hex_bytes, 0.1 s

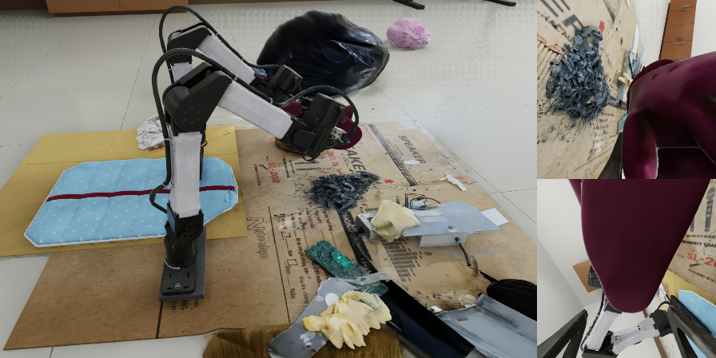R 92 449 992, -10 18 98, -27 94 -20, 91. L 141 526 1062, 69 42 -58, 29 -91 -31, 10. Camera 687, 0 54 84, 100 0 0

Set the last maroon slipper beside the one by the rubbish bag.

7EC8127377EE84E82A005800800800800800800FFF
